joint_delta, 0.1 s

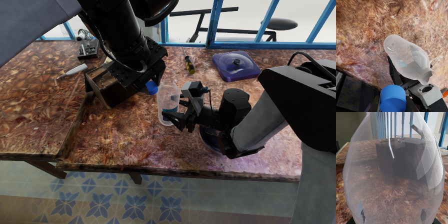R joints 13 123 37 78 -53 -6, 376 -85 75, 40 91 -8, 91 -40 -1, 66. L joints -46 132 149 -91 0 -88, 333 -38 206, 19 -20 -96, 64 -72 27, 29. Camera 59 -77 486, 58 0 -81, 0 -100 0

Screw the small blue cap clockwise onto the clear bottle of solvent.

R500500500500500500494 L500493492507501497490
